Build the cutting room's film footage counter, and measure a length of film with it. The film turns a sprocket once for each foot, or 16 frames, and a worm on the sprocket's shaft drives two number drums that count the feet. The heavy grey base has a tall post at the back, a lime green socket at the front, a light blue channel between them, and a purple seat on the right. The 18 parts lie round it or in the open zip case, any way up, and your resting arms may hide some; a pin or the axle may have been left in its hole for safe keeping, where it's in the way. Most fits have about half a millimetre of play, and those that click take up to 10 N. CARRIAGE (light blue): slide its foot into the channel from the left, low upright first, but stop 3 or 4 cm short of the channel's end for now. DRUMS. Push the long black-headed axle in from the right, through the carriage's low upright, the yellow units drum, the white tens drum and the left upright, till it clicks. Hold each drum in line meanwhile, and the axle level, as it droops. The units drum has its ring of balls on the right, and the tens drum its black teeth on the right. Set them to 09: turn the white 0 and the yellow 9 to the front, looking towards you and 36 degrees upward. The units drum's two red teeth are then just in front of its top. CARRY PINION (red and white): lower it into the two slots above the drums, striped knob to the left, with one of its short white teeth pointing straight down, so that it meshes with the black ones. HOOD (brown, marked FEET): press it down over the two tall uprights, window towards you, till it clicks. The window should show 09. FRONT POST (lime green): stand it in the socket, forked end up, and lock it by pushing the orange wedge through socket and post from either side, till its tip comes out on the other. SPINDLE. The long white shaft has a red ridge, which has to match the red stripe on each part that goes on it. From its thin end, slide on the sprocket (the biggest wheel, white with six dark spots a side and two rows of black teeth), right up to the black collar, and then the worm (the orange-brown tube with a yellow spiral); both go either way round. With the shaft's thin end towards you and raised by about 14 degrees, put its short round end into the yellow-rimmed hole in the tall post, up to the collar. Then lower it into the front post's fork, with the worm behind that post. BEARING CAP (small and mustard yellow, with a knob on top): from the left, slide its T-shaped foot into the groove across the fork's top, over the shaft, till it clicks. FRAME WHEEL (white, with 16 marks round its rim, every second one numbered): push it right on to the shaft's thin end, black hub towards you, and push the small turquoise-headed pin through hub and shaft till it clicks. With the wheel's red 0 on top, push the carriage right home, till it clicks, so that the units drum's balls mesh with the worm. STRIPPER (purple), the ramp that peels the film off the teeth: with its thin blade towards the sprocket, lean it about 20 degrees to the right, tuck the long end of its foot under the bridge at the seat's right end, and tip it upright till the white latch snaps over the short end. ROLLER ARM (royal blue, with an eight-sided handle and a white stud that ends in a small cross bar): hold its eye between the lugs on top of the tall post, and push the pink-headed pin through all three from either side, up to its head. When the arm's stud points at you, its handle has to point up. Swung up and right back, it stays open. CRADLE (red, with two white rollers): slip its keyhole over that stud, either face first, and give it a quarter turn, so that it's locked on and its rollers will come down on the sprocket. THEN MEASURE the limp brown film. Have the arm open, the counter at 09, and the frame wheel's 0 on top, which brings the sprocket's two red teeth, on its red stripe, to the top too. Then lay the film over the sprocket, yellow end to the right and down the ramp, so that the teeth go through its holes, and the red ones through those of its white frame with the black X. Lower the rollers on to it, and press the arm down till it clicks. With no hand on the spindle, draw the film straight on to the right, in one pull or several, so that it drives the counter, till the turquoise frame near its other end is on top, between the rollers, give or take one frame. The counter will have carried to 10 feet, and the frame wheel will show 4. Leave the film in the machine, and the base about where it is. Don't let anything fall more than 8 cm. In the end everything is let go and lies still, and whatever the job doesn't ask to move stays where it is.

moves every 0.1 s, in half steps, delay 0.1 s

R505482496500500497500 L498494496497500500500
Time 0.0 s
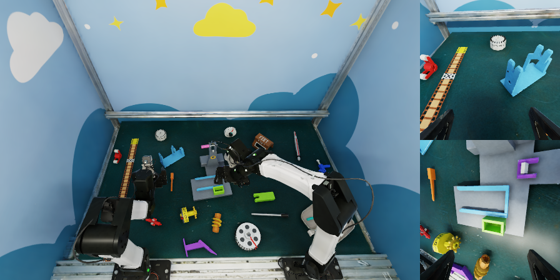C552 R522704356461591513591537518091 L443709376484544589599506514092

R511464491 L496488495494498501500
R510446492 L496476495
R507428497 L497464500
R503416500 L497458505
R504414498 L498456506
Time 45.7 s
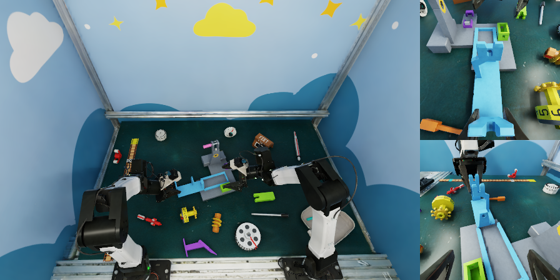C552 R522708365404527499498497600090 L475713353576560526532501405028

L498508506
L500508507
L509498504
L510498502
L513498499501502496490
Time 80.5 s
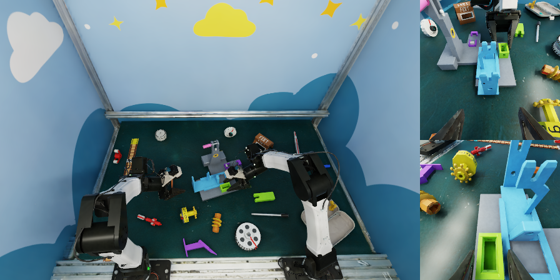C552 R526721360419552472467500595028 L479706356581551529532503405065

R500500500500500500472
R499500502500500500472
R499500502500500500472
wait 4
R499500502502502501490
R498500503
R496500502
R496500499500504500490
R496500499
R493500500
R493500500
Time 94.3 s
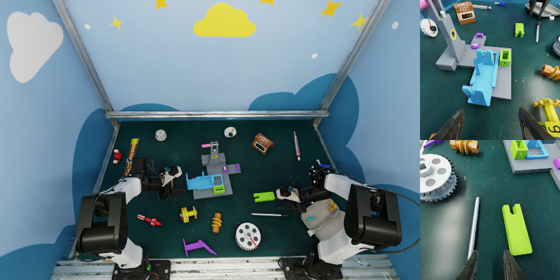C552 R580716338428570503498494600032 L479706356581551529532503405065

R533506460488500496500
R528504464487502498500
R515504469487500501500
R509502470487500501500
R508502471487502501500
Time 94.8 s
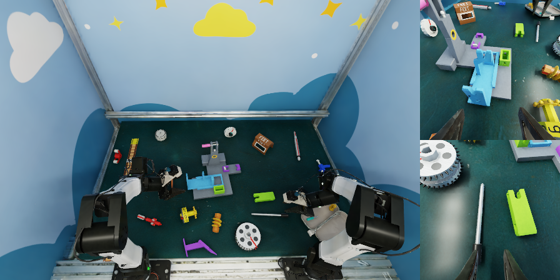C552 R587717335431572505501493600032 L479706356581551529532503405065

R509500470486504502500
R511500471486504502500
R510500473486504502500
R506500475488504504500
R498500474488502504500
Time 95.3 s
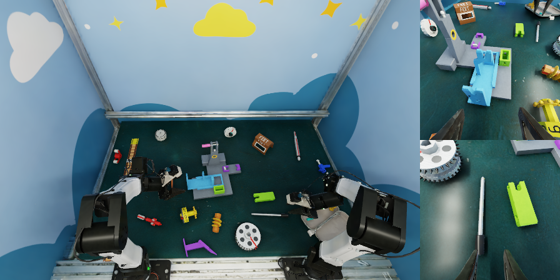C552 R590717334432573508504493600032 L479706356581551529532503405065

R494498477487500505500
R492498477487500505500
R492498480487500505500
R492498480487500505500
R493500483488500504500
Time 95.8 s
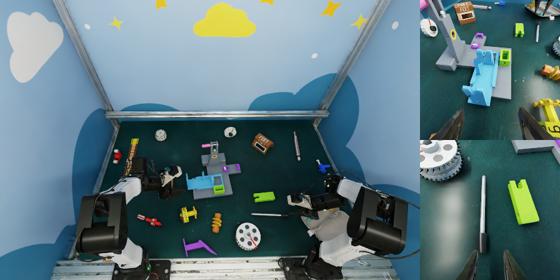C552 R590717333432573507504494600032 L479706356581551529532503405065

R495500487490500503500
R496502492493500503500
R498502496
hold
hold
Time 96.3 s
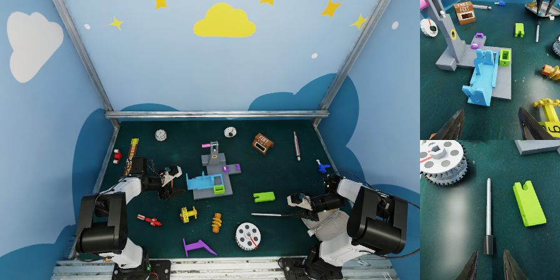C552 R589717331431572504504499600032 L479706356581551529532503405065

hold
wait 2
R500516507504500498500
R499528512508500496500
R500530514508500496500
R498530510508502496500
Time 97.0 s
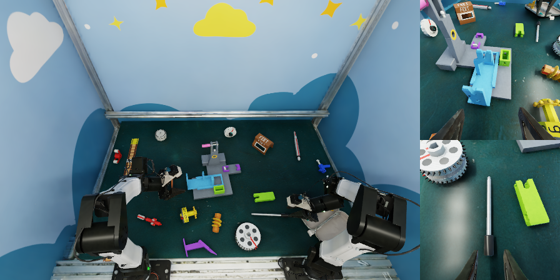C552 R589720331431572505505498600032 L479706356581551529532503405066

R496528509507500497500
R494528505
R494524505
R495516507
R494514505503500500500
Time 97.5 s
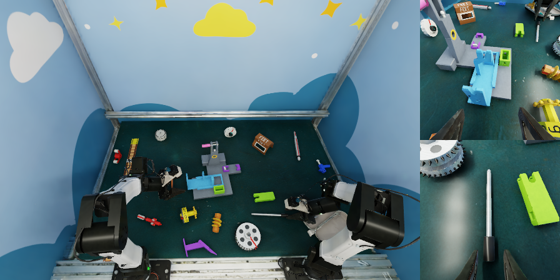C552 R589724331431573505505497600032 L479706356581551529532503405066

R493516503
R490518498499500502500
R491514499
R493508503
R497504505
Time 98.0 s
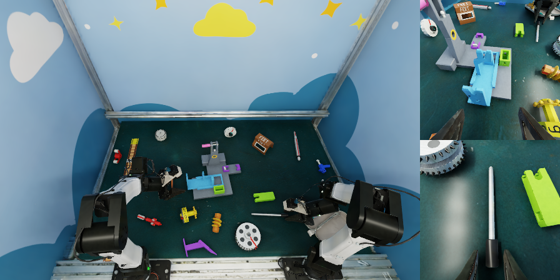C552 R588726330431572504505499600032 L479706356581551529532503405066

R497504505
R495504504
R495502504
R496502502
R498500503
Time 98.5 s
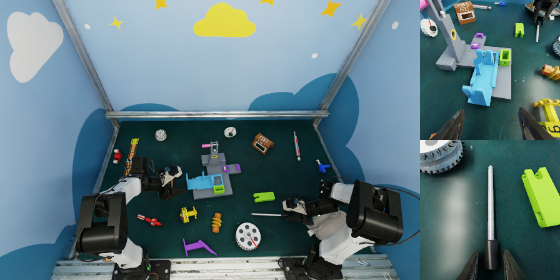C552 R588727330431573504505498600032 L479706356581551529532503405066

hold
hold
hold
hold
hold
R497498500500500500468
